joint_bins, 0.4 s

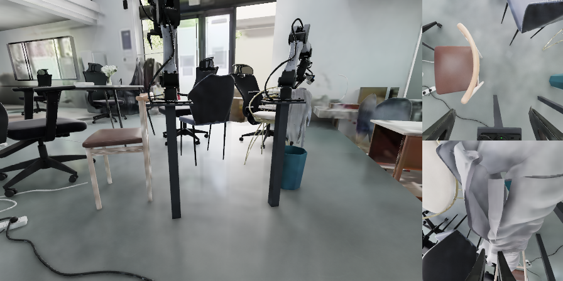R joints -45 120 98 -64 -15 56, 329 -575 732, 24 14 -96, -96 19 -21, 13. L joints 12 78 98 -84 6 10, 278 356 961, 47 0 -88, 2 -100 1, 92. Camera -1016 303 745, 95 -18 -27, -19 -98 0

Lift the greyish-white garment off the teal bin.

145 108 121 115 126 130 0 128 128 128 128 128 128 255
